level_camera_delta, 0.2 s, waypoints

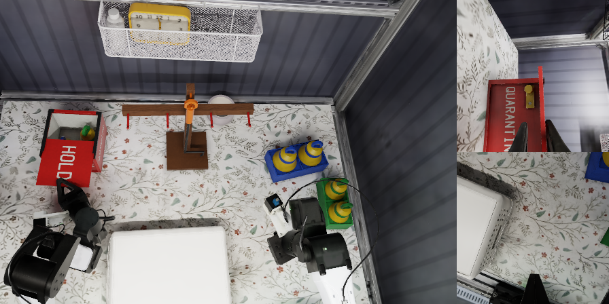R 240 986 234, -17 94 29, 88 1 47, 0. L -329 1108 399, -62 7 79, 2 -100 10, 20. Camera 1205, 11 90 43, 99 -12 0

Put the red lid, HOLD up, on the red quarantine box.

R500500500 L506492491504499498501
